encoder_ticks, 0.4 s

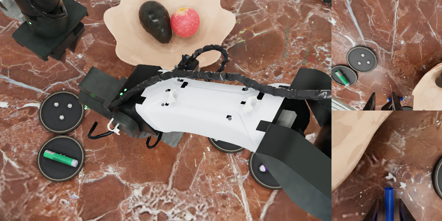R joints 60 123 85 -53 25 91, 256 3 16, 35 -22 -91, -52 -85 1, 30. L joints -20 108 92 -75 0 -75, 329 180 130, -2 0 -100, 82 -57 -1, 23. Camera 4 2 718, 35 1 -94, 1 -100 -1
2729,3453,3016,1447,2329,3089,30,1815,3272,3092,1198,2050,1191,23

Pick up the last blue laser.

2731,3460,3011,1455,2327,3078,8,1815,3272,3092,1198,2050,1191,23
